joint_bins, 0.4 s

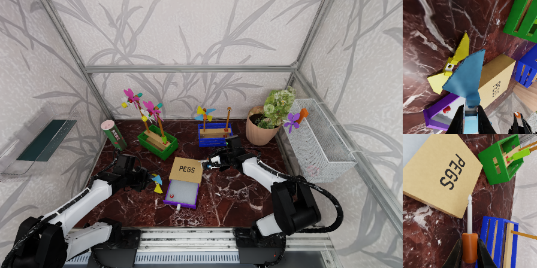R joints 20 84 47 -12 -27 -88, 327 -109 134, 42 62 -67, 72 22 66, 17. L joints -15 63 33 -27 18 -84, 242 182 99, 40 -44 -81, 77 -32 55, 14. Camera -134 -61 878, 65 0 -76, -1 -100 0

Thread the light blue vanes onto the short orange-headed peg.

116 144 142 104 91 124 0 110 131 123 162 139 128 0
